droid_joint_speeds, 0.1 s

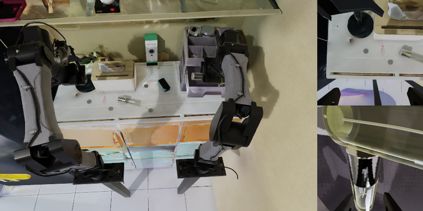R joints -13 86 85 -67 -15 78, 338 -251 162, 41 18 -90, -91 2 -41, 42. L joints 14 77 99 -85 7 10, 273 269 250, 45 -1 -89, 3 -100 3, 92. Camera -178 -23 779, 52 -3 -85, -6 -100 0

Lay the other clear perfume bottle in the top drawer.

[0.00, 0.01, 0.13, -0.11, 0.00, 0.00, 0.54, 0.00, 0.00, 0.00, 0.00, 0.00, 0.00, 0.00]
